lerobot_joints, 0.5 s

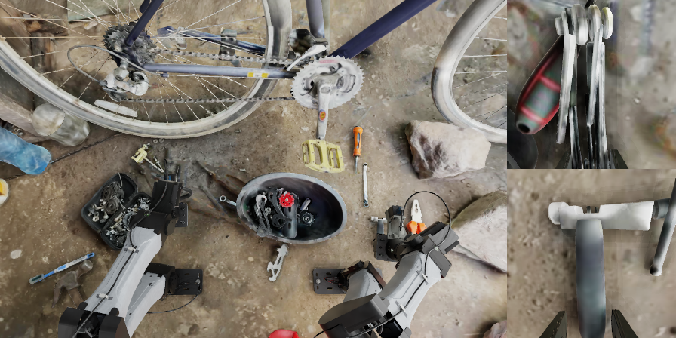R joints -56 55 26 -54 -9 -49, 101 -364 29, 20 -1 -98, -12 -99 -1, 35. L joints -10 63 27 -39 -11 -9, 201 259 26, 29 15 -95, 4 -99 -14, 28. Camera 50 19 910, 31 -1 -95, -1 -100 1
{"right_j1.pos": -56.4, "right_j2.pos": 54.8, "right_j3.pos": 26.3, "right_j4.pos": -54.3, "right_j5.pos": -9.2, "right_j6.pos": -49.0, "right_grip.pos": 38, "left_j1.pos": -10.1, "left_j2.pos": 63.4, "left_j3.pos": 27.5, "left_j4.pos": -38.9, "left_j5.pos": -11.2, "left_j6.pos": -9.4, "left_grip.pos": 31}

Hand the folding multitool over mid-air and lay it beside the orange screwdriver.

{"right_j1.pos": -52.7, "right_j2.pos": 51.9, "right_j3.pos": 39.2, "right_j4.pos": -68.5, "right_j5.pos": -11.7, "right_j6.pos": -44.2, "right_grip.pos": 39, "left_j1.pos": -13.1, "left_j2.pos": 58.3, "left_j3.pos": 41.1, "left_j4.pos": -56.2, "left_j5.pos": -12.1, "left_j6.pos": -13.3, "left_grip.pos": 0}
